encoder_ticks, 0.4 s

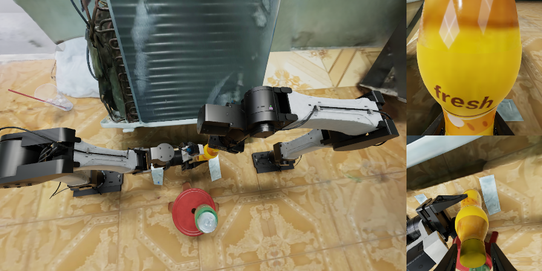R joints 82 90 94 -84 -1 100, 37 -91 221, 1 17 -99, -30 -94 -16, 41. L joints -85 100 32 49 1 2, 36 -52 98, 7 -94 -33, -100 -6 -3, 52. Camera -82 7 696, 32 -11 -94, -12 -99 7
2985,3073,3114,1094,2039,3185,41,1082,3185,2413,2603,2056,2066,52

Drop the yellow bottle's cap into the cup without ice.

2981,3057,3104,1106,2027,3184,42,1083,3185,2413,2599,2058,2065,11
